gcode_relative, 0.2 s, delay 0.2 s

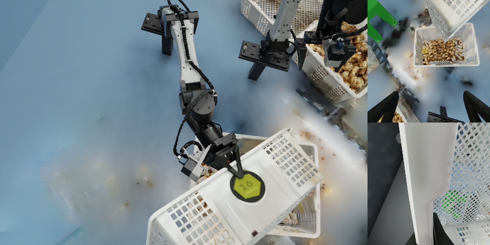R 585 147 553, 65 75 13, 29 -9 -95, 10. L 230 293 556, 61 22 -77, 19 -97 -13, 94. Camera 735 8 1297, -30 -3 -95, -28 96 6

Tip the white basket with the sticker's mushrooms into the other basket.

T1 G91 G1 X3.0 Y-0.2 Z-6.7 A-0.3 B0.8 C-0.4 S0.0
